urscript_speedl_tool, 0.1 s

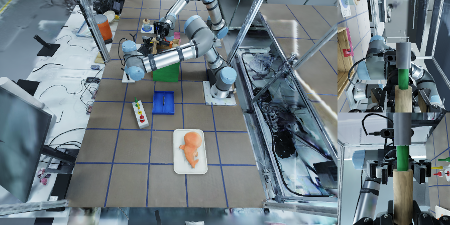R -54 657 936, -33 0 -94, 0 100 0, 24. L -102 659 934, 35 1 94, -1 -100 2, 46. Camera 1014, 3 87 48, 100 -3 0

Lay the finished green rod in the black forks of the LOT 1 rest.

speedl(in_tool([0.000, 0.000, 0.000, 0.00, 0.00, 0.00]), a=5) # right
rq_move(254) # right
speedl(in_tool([0.001, 0.002, 0.012, 0.00, 0.00, 0.00]), a=5) # left
rq_move(117) # left
